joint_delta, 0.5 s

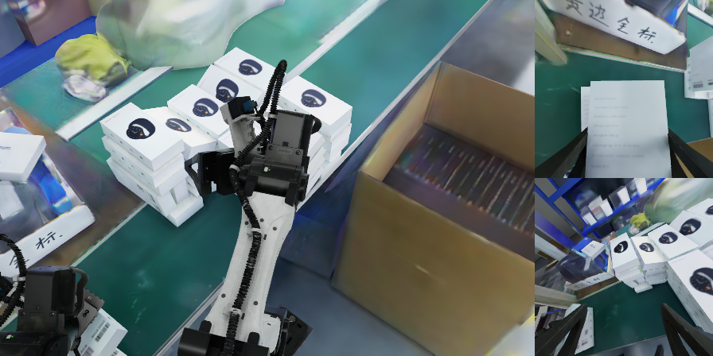R joints -65 52 56 -51 -54 -14, 214 -366 283, 90 -2 -43, -22 -89 -41, 93. L joints -52 89 59 -26 -16 -55, 277 -50 121, 55 -26 -79, 4 -94 33, 79. Camera -203 -6 912, 40 -48 -78, -77 -63 -1

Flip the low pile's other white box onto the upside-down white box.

R495636618426671265501 L473586525434367485489
